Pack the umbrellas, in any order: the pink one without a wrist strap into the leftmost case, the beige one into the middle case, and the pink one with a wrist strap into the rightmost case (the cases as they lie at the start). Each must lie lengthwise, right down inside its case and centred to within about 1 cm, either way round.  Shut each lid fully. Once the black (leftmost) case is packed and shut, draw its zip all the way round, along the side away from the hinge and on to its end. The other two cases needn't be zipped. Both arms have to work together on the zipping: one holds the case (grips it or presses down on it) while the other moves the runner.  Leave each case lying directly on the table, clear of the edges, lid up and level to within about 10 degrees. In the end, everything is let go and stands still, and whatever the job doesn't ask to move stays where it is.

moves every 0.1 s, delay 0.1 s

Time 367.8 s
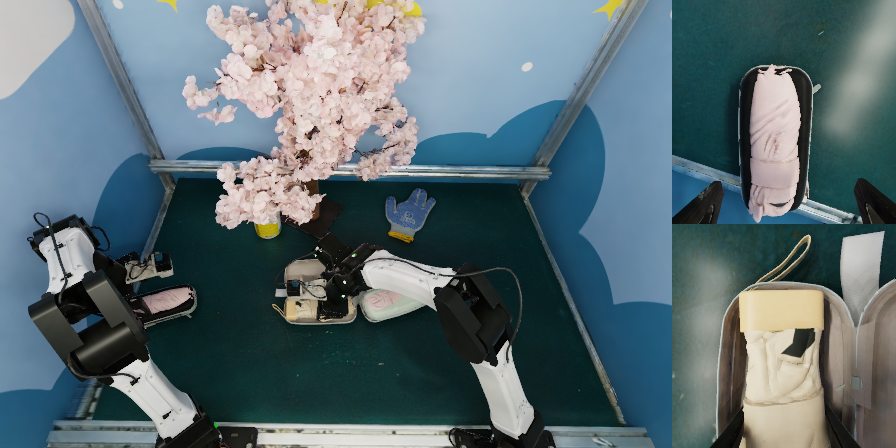C553 R495724349460592499496499600048 L398704348525596510534500406090

R502502499499499499514
R501502499499499499512
R500501500499499499507
hold
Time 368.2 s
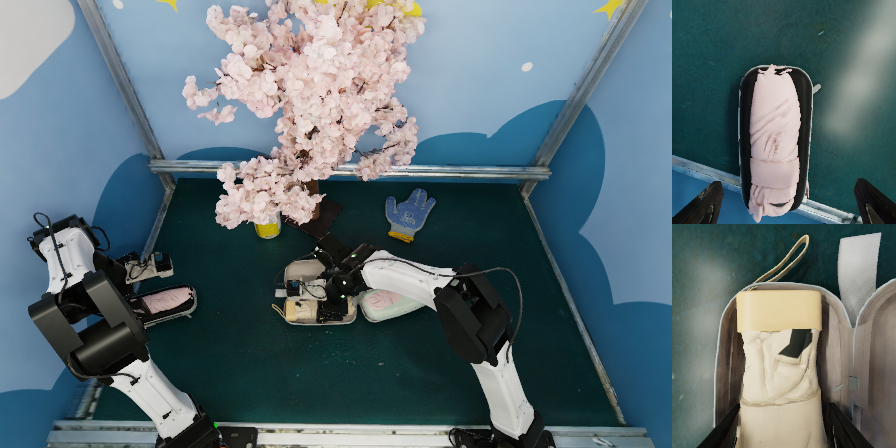C553 R495724349460592499496499600060 L398704348525596510534500406090

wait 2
R500488500
R500474500
R499462502
R498454503
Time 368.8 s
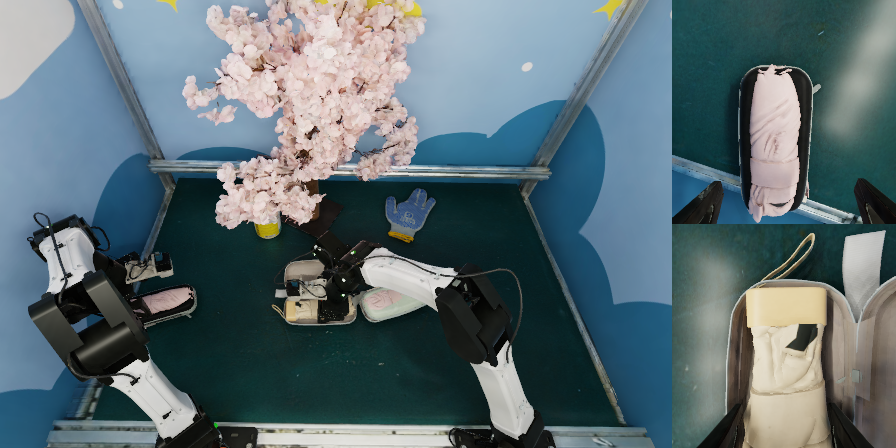C553 R496721347463593497495502600060 L398704348525596510534500406090

R498462504502500502500
R498472504502500503500
R499480504503500503500
R497481506503500504500
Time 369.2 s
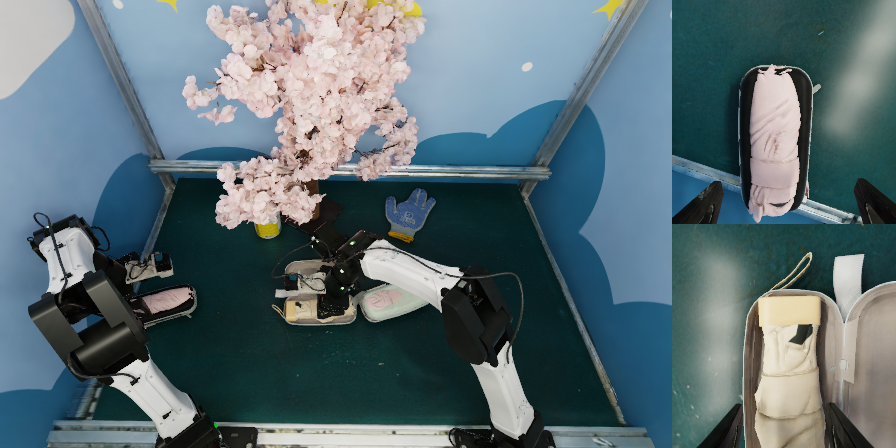C553 R496715347465593495495504600060 L398704348525596510534500406090

R495481507504500505500
R494481508505500506500
R494481508505500506500
R494484508504500505500
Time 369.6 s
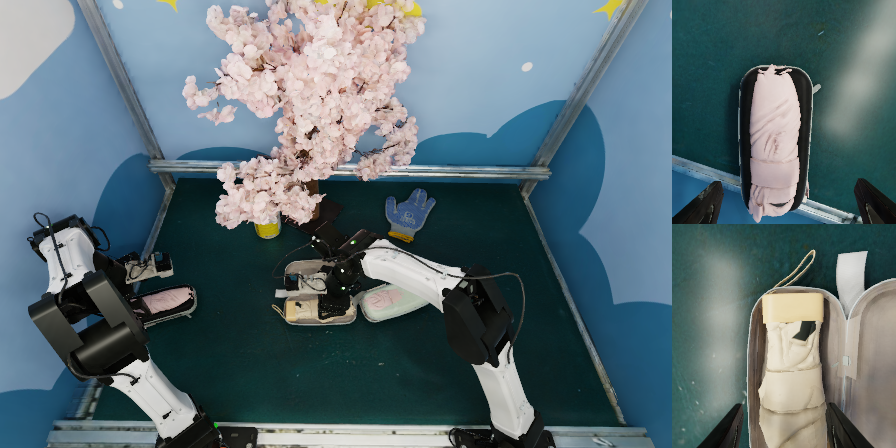C553 R496714346465593495495504600060 L398704348525596510534500406090

R496491507503500503500
R497499505
R500503502
R500504501
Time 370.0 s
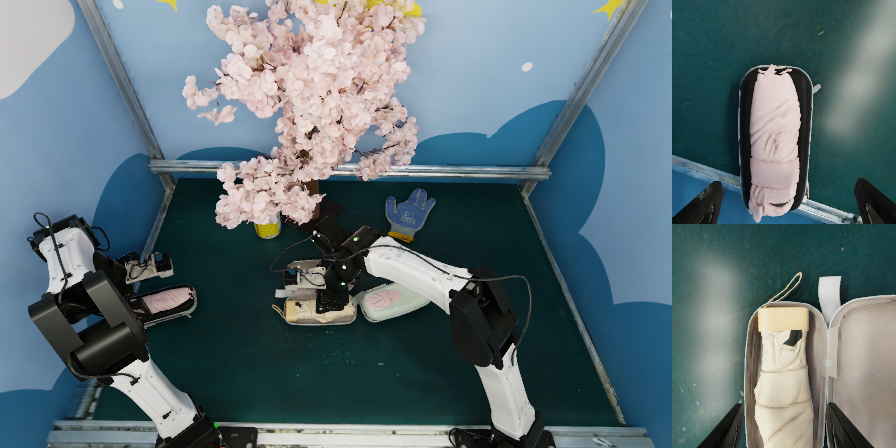C553 R495710348461592498495500600060 L398704348525596510534500406090

R501504500
R501504499
R501504499
R501504499
R501504499
R501504499
R501504499
R501504499
R516504500498500502495
R531503502497500505495
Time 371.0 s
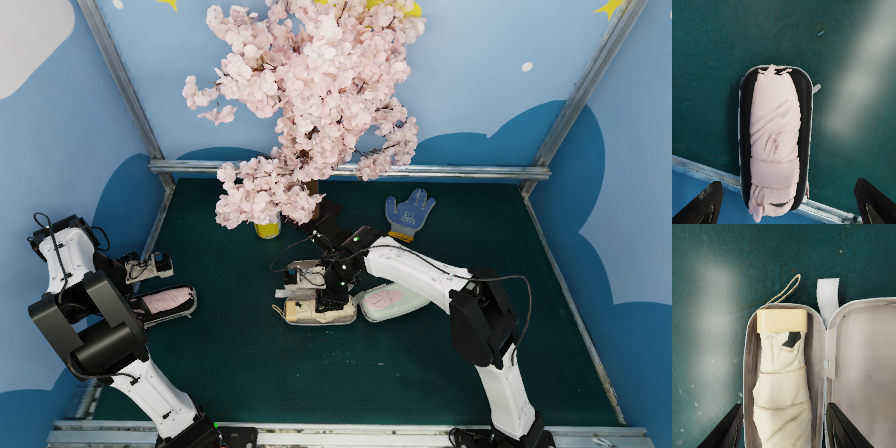C553 R495710348461592498495500600059 L398704348525596510534500406090

R543500502496500507490
R529487506499500509492
R522480511501499513490
R521483512501497516490
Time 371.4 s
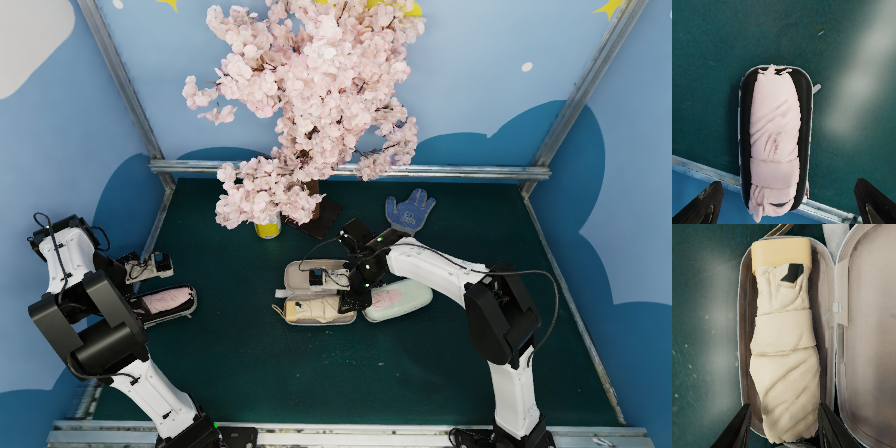C553 R508714349459591495498505600047 L398704348525596510534500406090

R531489511498497516490
R524490510499498513490
R516488518500497514490
R509486523501496516490
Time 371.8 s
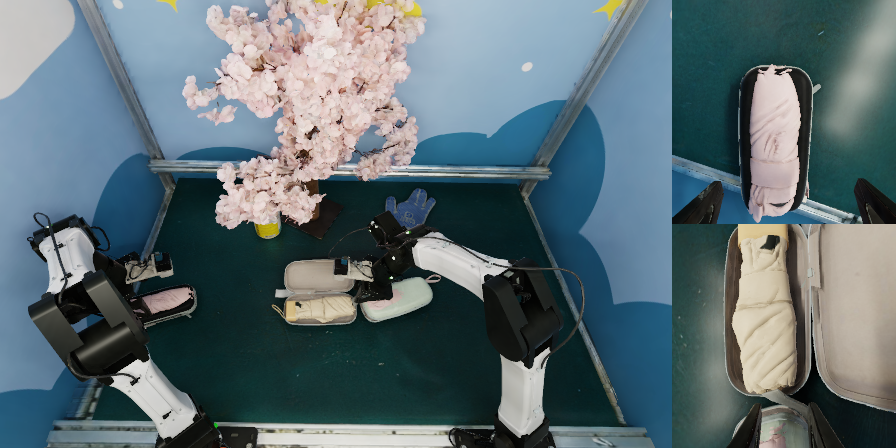C553 R519713354450586494499506600031 L398704348525596510534500406090

R511487530500496518490
R510492540500498517490
R505500542499498515490
R500505538498497514491
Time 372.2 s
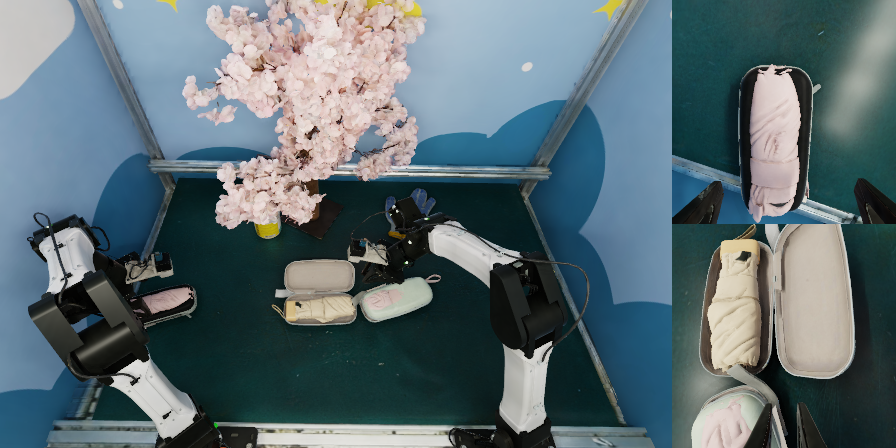C553 R524710365438578497498502600016 L398704348525596510534500406090

R497504522498497510493
R496505521497498509495
R497508526497499509495
R497512537498499510500
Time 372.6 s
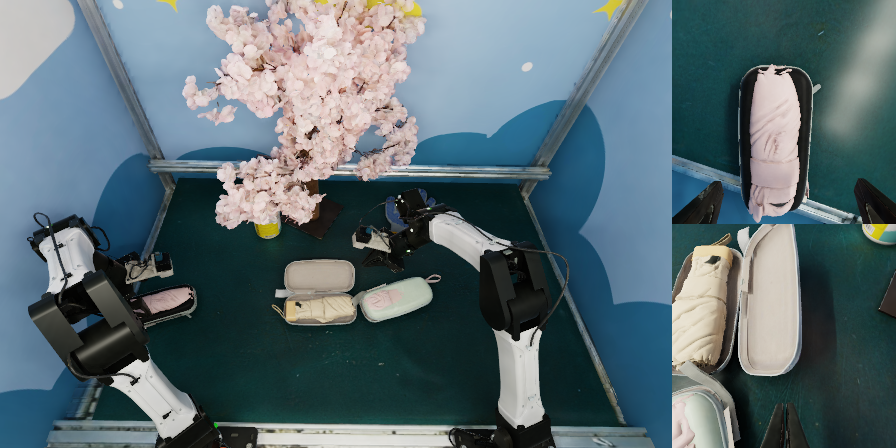C553 R524711376431572497496500600001 L398704348525596510534500406090

R500513525496500507500
R500516522496500507500
R498516523496499507500
R496519532497499508500
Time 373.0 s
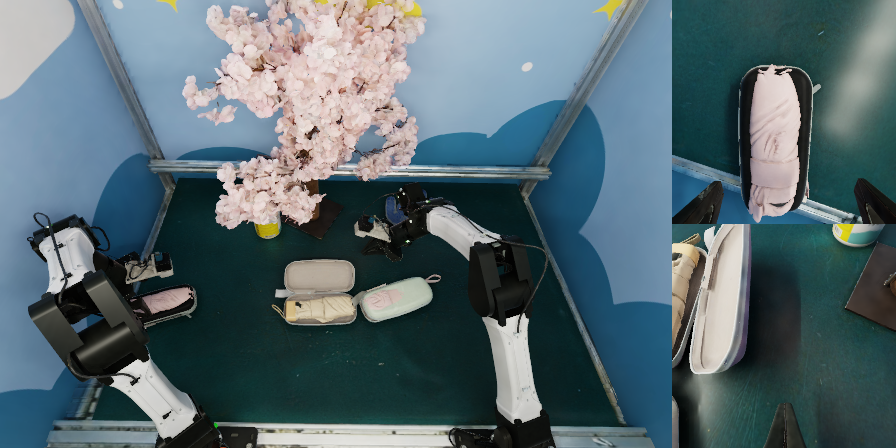C553 R524715387426568499497498600000 L398704348525596510534500406090

R499518522496500506500
R502514506494500504500
R501506495494499503500
R499502495496499503500
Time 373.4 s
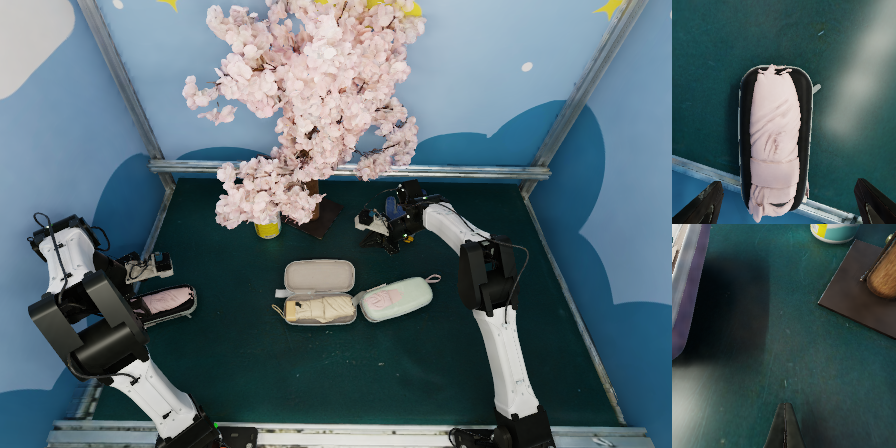C553 R524720395424565500497497600000 L398704348525596510534500406090

R499502496496499502500
R484504495496499502500
R470506495496500502500
R471508496497500501500
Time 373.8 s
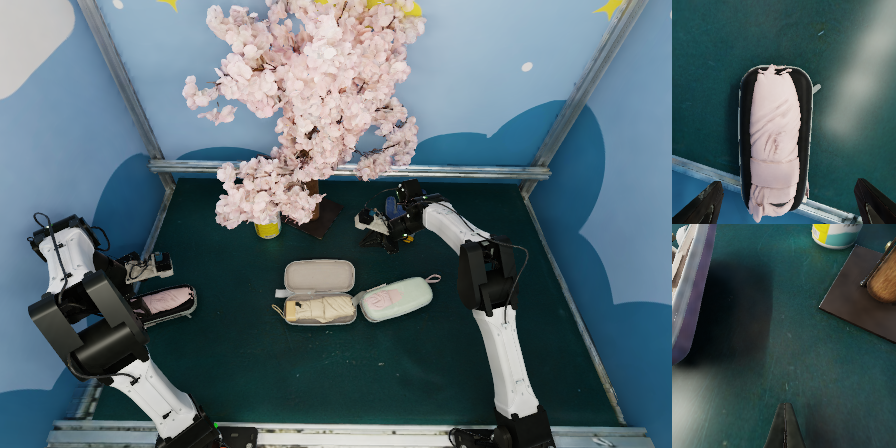C553 R523719395423563499497498600000 L398704348525596510534500406090

R461509494
R457508497
R467506501
R465507501
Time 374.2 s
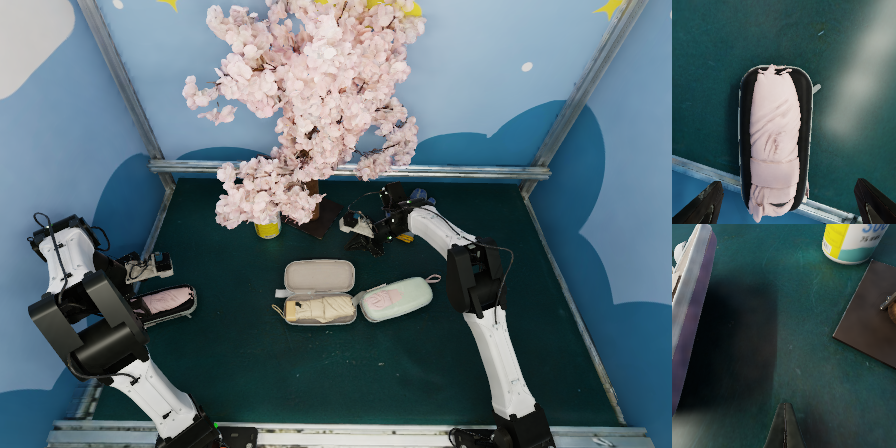C553 R512721393422562496494499600000 L398704348525596510534500406090

R463509502499503498500
R470509504499504498500
R480509502499503498500
R492509502499503497500
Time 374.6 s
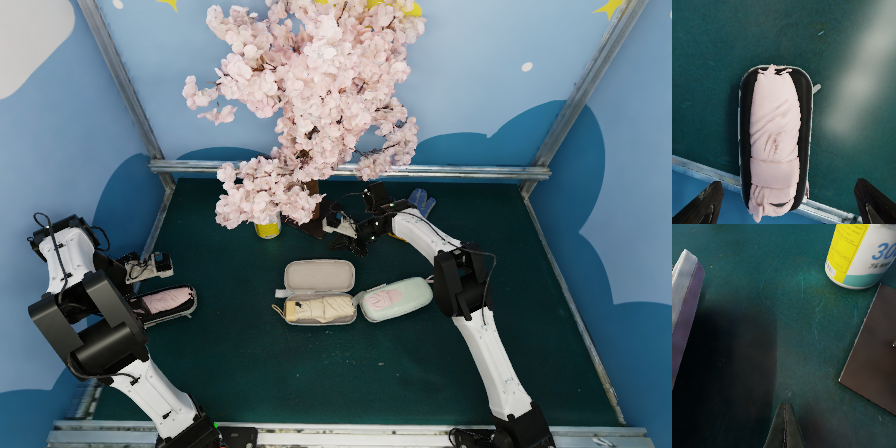C553 R501721392421561495493499600000 L398704348525596510534500406090

R498507505500504497500
R500507506500504498500
R501500493500503498500
R502492480500503498500
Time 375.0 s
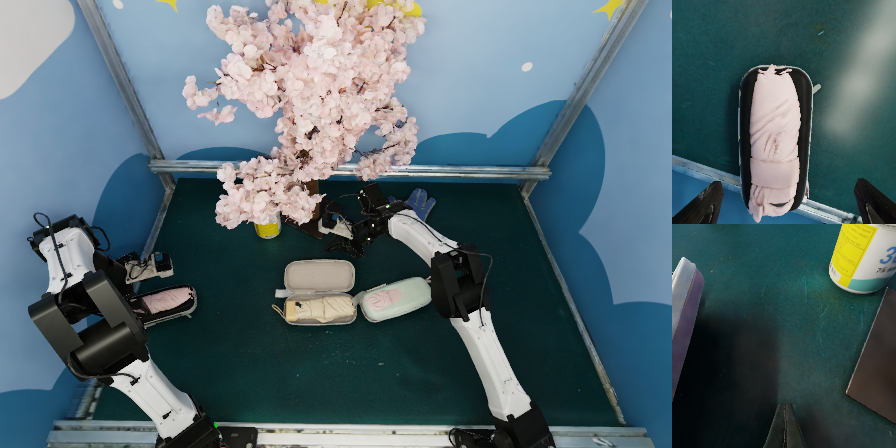C553 R499722392421561495494500600000 L398704348525596510534500406090

R503478471500502498500
R499455472504502500500
R495449472506501501500
R495449470507501501500
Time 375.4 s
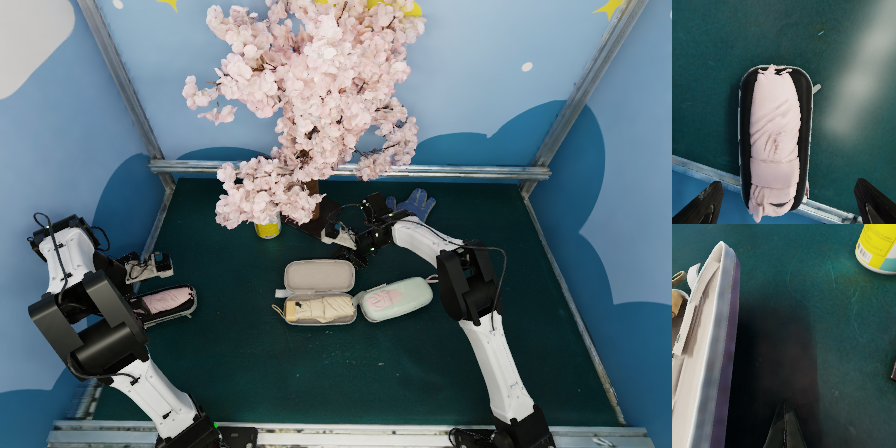C553 R502721382423563493496506600000 L398704348525596510534500406090

R497455468506501501500
R497462464504501501500
R497471459503501501500
R497477457503501501500
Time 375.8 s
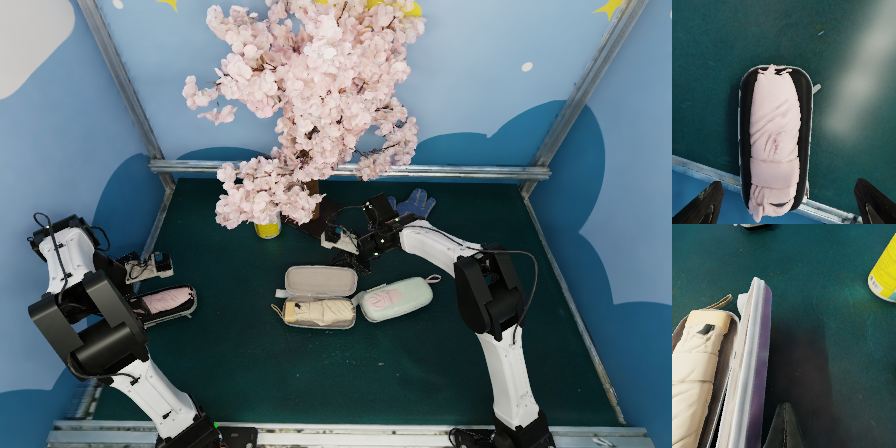C553 R502711371423563495496503600000 L398704348525596510534500406090

R498486456503501501500
R498491458503502501500
R498499465504502501500
R498505472504502502500
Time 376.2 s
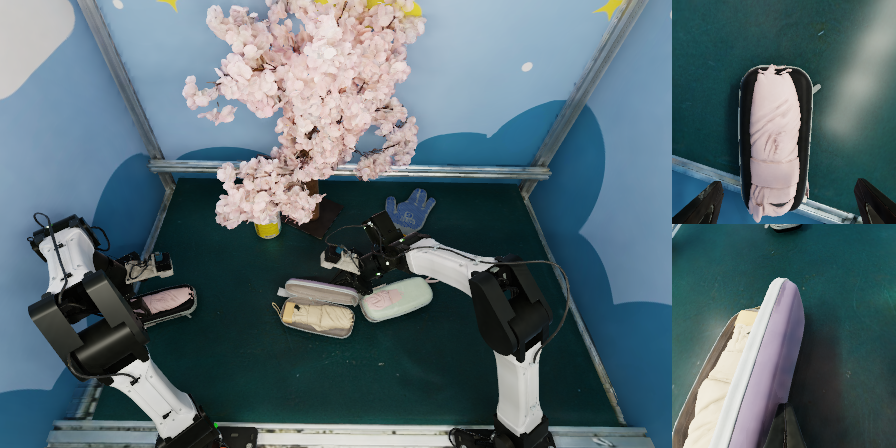C553 R502710356423564493495504600000 L398704348525596510534500406090

R497509478505502502500
R498513480505503502500
R497514486505502501500
R498515492504502501500
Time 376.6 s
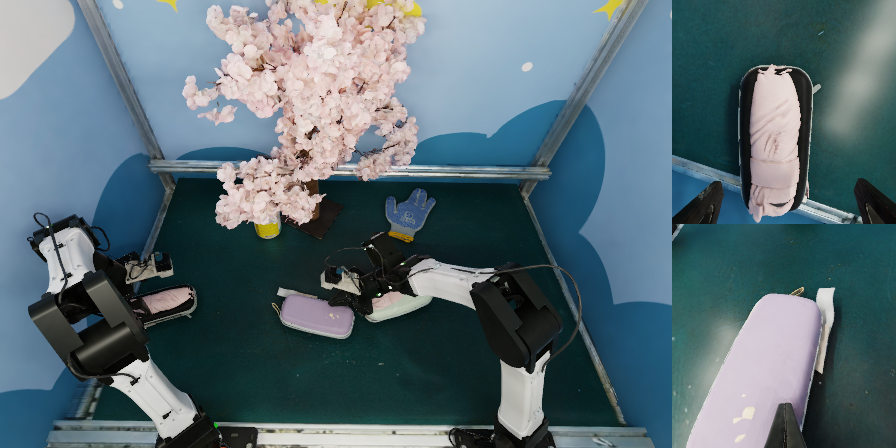C553 R502715348422563494495503600000 L398704348525596510534500406090

R499515493502502499500
R501515493500502497500
R502515493499502496500
R503515492498502495500
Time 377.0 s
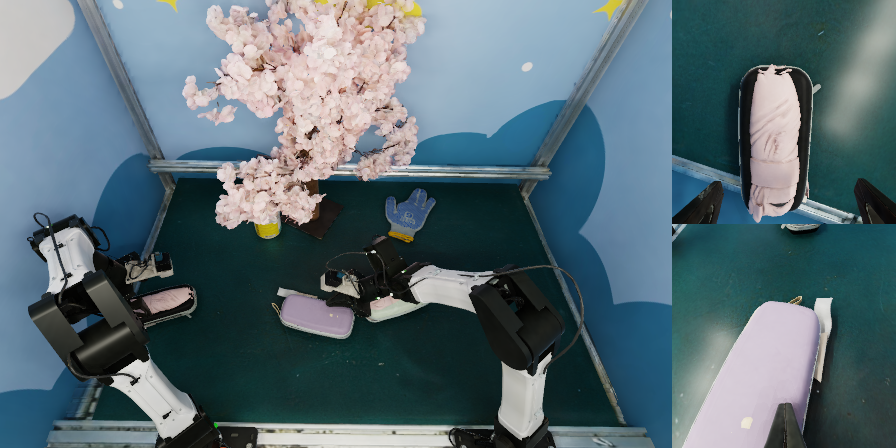C553 R501715348419559497495498600000 L398704348525596510534500406090

R504515492498502495500
R504515492498502494500
R512495494497504492500
R520473497497505490500
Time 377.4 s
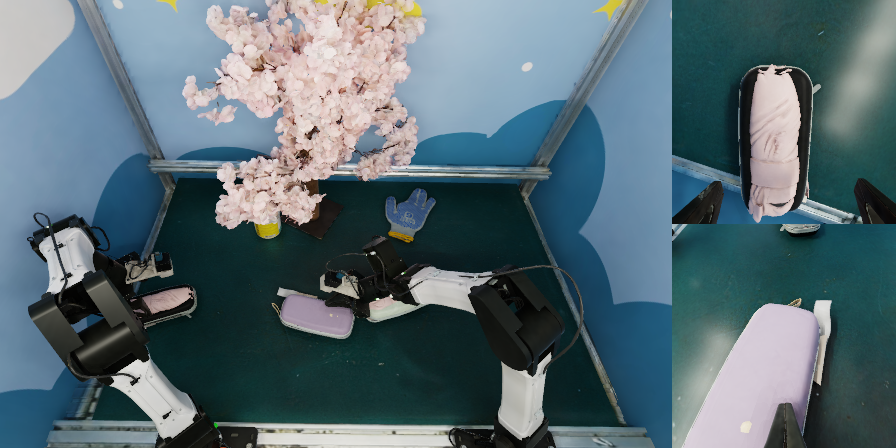C553 R500715348419559498495497600000 L398704348525596510534500406090

R535458500495509486500
R545445508497512486500
R549446514500514487500
R551456514500514487500
